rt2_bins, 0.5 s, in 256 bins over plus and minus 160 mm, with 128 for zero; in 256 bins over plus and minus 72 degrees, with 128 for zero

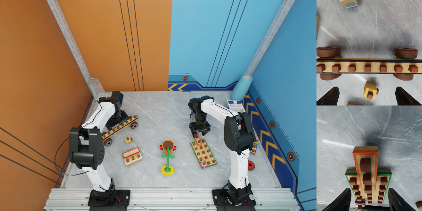R 316 -180 63, -24 -6 -97, 26 -97 -1, 56. L 363 307 116, 17 14 -97, 64 -77 0, 85. Camera -135 58 871, 65 1 -76, 0 -100 -1

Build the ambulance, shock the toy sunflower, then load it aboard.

0 124 128 116 128 128 128 105 128 128 128 128 128 128 26
